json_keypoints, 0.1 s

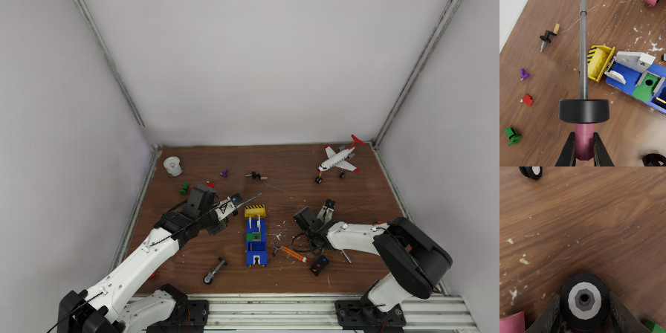R 299 -211 20, 61 -35 -71, -50 -87 0, 48. L 268 154 168, 54 -34 -77, -79 -51 -34, 17. Camera -110 37 879, 64 3 -77, 1 -100 -4
{"right": {"points": [225.4, -169.1, 105.3, 315.7, -181.6, 20.3, 282.3, -240.2, 20.2]}, "left": {"points": [203.6, 194.4, 260.1, 253.9, 144.6, 161.5, 283.1, 163.2, 173.8]}}

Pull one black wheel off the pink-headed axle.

{"right": {"points": [225.4, -169.1, 105.3, 314.7, -183.4, 20.3, 283.3, -238.4, 20.2]}, "left": {"points": [203.8, 194.3, 260.1, 260.5, 148.8, 164.1, 276.4, 159.0, 170.8]}}
